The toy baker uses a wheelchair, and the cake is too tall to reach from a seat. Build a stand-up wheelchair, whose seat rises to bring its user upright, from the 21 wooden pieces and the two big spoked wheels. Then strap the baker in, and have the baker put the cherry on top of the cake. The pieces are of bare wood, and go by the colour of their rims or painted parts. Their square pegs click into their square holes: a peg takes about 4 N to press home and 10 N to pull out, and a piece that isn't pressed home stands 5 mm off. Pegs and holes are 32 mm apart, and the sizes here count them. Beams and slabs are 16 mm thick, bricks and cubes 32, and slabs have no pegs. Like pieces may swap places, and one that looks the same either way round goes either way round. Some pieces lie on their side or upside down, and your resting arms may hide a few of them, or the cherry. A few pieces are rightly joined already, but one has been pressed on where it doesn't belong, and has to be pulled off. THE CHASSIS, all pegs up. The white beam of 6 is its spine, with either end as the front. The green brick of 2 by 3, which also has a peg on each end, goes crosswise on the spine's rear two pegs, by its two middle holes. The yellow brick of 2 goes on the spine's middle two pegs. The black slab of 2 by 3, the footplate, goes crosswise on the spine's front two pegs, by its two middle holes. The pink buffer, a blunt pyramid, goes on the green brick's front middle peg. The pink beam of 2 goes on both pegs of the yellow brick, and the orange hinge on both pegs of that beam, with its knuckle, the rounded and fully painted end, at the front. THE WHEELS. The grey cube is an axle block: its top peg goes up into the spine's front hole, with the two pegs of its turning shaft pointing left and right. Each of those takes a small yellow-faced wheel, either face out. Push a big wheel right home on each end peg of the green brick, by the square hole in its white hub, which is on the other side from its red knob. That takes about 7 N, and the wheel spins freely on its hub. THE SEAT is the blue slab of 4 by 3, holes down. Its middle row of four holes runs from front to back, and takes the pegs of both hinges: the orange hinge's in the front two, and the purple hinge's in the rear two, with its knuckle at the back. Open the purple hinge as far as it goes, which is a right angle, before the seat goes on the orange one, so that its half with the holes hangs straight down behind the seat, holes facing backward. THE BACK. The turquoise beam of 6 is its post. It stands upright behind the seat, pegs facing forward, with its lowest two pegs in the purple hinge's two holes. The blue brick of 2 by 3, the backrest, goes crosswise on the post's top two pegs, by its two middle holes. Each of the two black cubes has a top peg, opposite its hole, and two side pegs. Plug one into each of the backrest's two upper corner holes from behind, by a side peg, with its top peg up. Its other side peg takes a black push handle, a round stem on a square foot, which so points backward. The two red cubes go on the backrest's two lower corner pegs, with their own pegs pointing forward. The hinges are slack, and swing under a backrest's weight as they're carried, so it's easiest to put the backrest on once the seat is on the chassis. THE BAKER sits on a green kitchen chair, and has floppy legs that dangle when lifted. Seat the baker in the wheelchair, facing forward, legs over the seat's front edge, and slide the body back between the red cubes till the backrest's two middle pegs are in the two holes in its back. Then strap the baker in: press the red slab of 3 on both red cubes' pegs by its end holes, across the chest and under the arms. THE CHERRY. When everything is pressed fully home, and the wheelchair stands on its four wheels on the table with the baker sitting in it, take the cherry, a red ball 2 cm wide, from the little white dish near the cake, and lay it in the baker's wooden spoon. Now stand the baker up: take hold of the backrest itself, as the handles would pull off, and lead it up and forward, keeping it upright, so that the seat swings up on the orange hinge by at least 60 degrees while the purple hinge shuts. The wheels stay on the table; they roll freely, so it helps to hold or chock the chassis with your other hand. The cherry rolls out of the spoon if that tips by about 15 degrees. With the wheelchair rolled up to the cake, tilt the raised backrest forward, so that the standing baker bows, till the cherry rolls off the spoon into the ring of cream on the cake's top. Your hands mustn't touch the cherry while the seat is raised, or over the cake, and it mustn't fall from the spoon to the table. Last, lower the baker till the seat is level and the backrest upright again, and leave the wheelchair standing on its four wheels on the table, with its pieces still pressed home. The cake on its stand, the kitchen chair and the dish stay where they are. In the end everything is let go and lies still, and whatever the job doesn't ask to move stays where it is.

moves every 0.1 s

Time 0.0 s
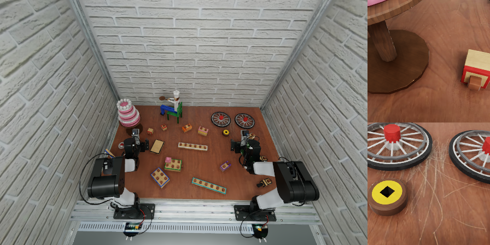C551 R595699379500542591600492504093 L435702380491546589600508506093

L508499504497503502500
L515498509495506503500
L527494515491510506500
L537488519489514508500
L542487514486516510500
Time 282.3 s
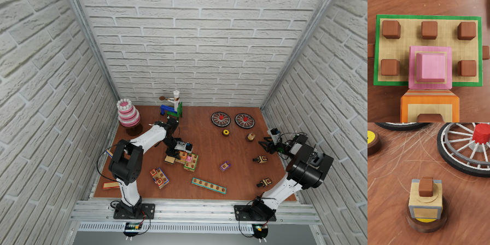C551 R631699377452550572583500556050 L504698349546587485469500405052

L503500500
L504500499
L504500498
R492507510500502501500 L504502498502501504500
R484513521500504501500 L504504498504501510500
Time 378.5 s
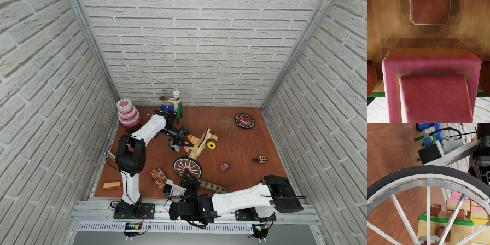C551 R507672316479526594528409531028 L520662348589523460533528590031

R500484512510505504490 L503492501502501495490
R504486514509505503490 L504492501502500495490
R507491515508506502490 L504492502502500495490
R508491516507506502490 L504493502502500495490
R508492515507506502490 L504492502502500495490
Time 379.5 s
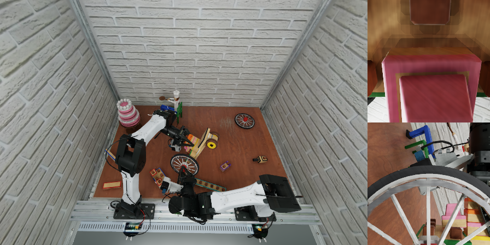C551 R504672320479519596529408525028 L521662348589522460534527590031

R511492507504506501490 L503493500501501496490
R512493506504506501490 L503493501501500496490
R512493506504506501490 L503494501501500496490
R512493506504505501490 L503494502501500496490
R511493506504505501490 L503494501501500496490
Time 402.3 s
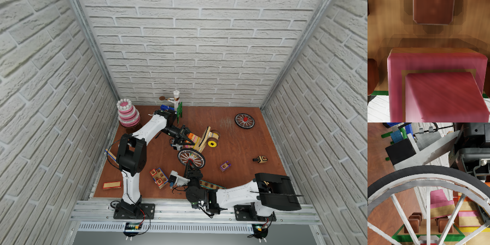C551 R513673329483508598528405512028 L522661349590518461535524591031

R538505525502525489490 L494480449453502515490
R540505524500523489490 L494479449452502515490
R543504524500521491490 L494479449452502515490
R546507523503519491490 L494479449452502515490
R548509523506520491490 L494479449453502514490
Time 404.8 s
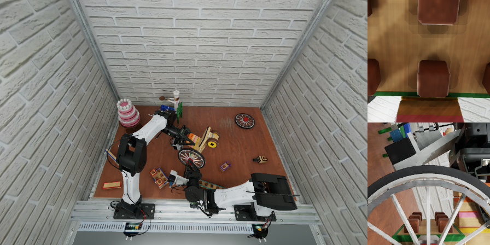C551 R512674329486507599526404510028 L522661349590518461535523591031

R542502523498520492490 L493479449451502516490
R545504523500517493490 L493479449452502516490
R548506523503517494490 L493479449453502515490
R549509523506518493490 L493479449454502515490
R548509525506520492490 L493479449454502514490
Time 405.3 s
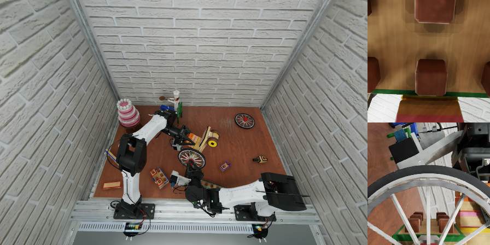C551 R513673328480511597526405516028 L522661349590518461534526590031

R546510525507523491490 L493479449454502514490
R545511525508525490490 L493479449454502514490
R543511525508528489490 L493479449454502514490
R540510525506531489490 L493479449454502515490
R540506524502528490490 L493479449452502516490
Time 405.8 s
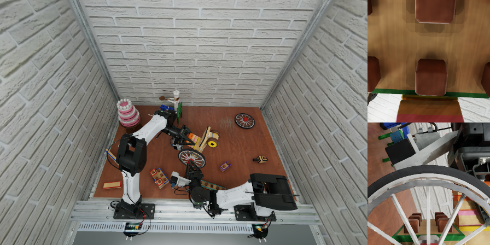C551 R513674329482505598527404510028 L522661349590518461535522591031

R540504523499525491490 L493479449451502516490
R541504523499524491490 L493479449451502516490
R542505523501523491490 L493479449451502516490
R542505522502523492490 L493479449451502516490
R542505523503523492490 L493479449452502516490
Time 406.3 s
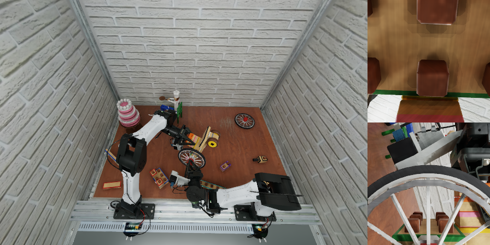C551 R513674329483508598525404512028 L522661349590518461535523591031

R542505523503523492490 L493479449452502516490
R542506523503523492490 L493479449452502516490
R542506523503524492490 L493479449452502516490
R542506523503524492490 L493479449452502516490
R542505523503523493490 L493479449452502516490
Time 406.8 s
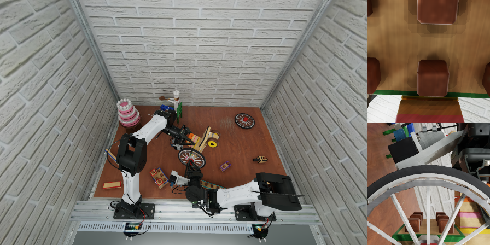C551 R513674329483509598524404513028 L522661349590518461535524591031

R542506523504523493490 L493479449452502515490
R542506523504523493490 L493479449452502515490
R543506523504523493490 L493479449452502515490
R544506523504523493490 L493479449452502515490
R544509522506525492490 L493479449452502515490
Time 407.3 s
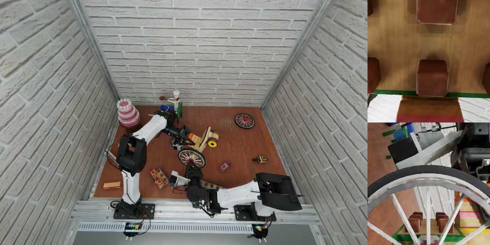C551 R513674329482508598525404513028 L522661349590518461535523591031

R544511522507527491490 L493479449452502515490
R540509522506528491490 L493479449452502516490
R538506522503529491490 L493480449451502516490
R537503522500526490490 L493480449450502517490
R535501522497524491490 L493480449450502517490
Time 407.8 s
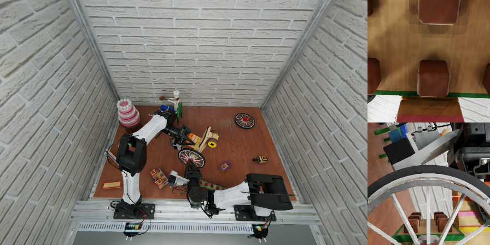C551 R513674330486505599526404508028 L522661349590518461535522591031

R537501522496522492490 L493480449450502517490
R540501522496519493490 L493480449450502517490
R544503522499517494490 L493480449451502516490
R547505523501516495490 L492480449453502516490
R548508523504516495490 L493480449454503515490
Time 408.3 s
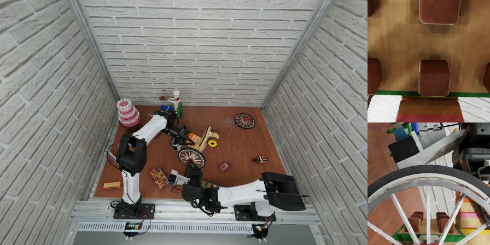C551 R513673329482513598525405517028 L522661349590517461534526590031

R550510524506517495490 L493480449455503515490
R549512525508520493490 L493480449455503515490
R548512526509522491490 L492480449455503515490
R546513526508526489490 L492480449455503514490
R544514526507529488490 L492480449455503515490
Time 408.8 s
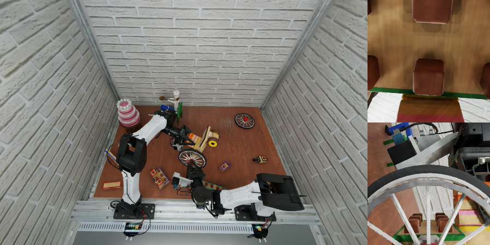C551 R514674328477506597527405512028 L522661349590518461535524591031

R542512525505531488490 L492480449454502515490
R540510524504532489490 L492480449452502516490
R540506523500529490490 L492479449451502516490
R541503523498526492490 L492479448450502516490
R542504522497524491490 L492479448450502517490
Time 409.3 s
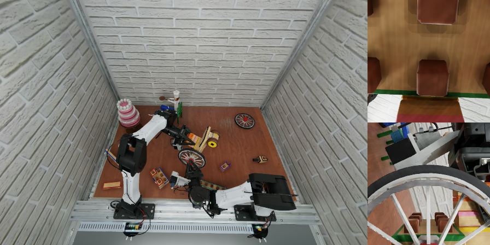C551 R514674329482505598525404510028 L522661349590517461535522591031

R542505522499524492490 L492480449450502517490
R541506522501524492490 L492481449451502517490
R542507522502524493490 L492481449451502517490
R542507522503523493490 L492480449452502517490
R542506522503523493490 L492480449452502516490
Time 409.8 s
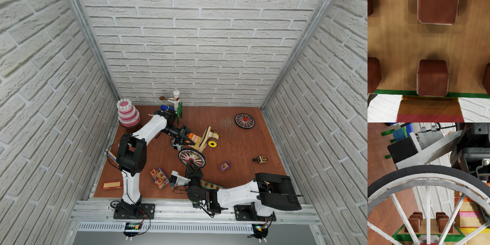C551 R513674329482508598524404512028 L522661349590517461535523591031

R542507522503523493490 L492480449452502516490
R542507523503524493490 L492480449452502516490
R542506523503524493490 L492480449452502516490
R534505519502520495490 L493484455459502514490
R527504515502516497490 L493487462466502512490
R518502510501511499490 L494488466470502511490
R510499506500507501490 L494489470475501509490
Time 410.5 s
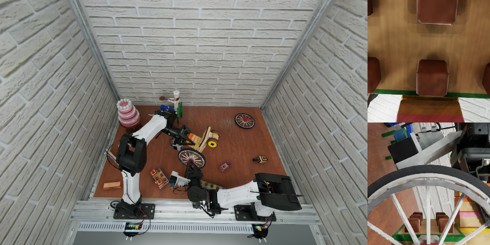C551 R513673329481508598525404512028 L522661349590518460535524591031

R504498503500504503490 L495491475479501508490
R499497501500501503490 L497493480483501506490
R499498502 L498493481485501505490
R498498501500500501490 L498494487491501503490
R496498501 L499496491495501502490
